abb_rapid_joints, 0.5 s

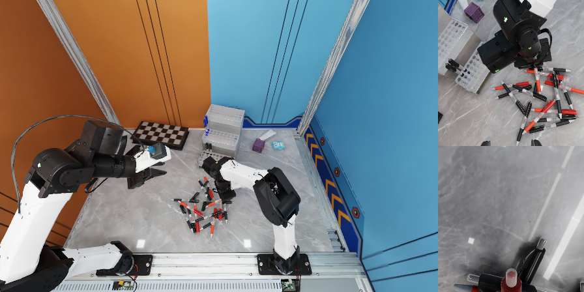R joints 41 111 79 -60 7 111, 271 -91 49, 4 -12 -99, -94 -35 0, 10. L joints -33 69 107 -80 18 40, 189 114 404, 39 -63 -68, -92 -26 -29, 28. Camera -126 -55 878, 65 0 -76, 0 -100 0
T_ROB_R: MoveAbsJ [41.5,110.7,79.3,-60.0,6.5,110.9], vmax, fine, tool0;
T_ROB_R: g_MoveTo 10.1;
T_ROB_L: MoveAbsJ [-33.5,68.9,107.3,-80.4,18.3,39.6], vmax, fine, tool0;
T_ROB_L: g_MoveTo 27.7;

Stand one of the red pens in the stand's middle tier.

T_ROB_R: MoveAbsJ [41.2,109.9,79.4,-60.5,6.9,110.8], vmax, fine, tool0;
T_ROB_R: g_MoveTo 0.0;
T_ROB_L: g_MoveTo 28.2;
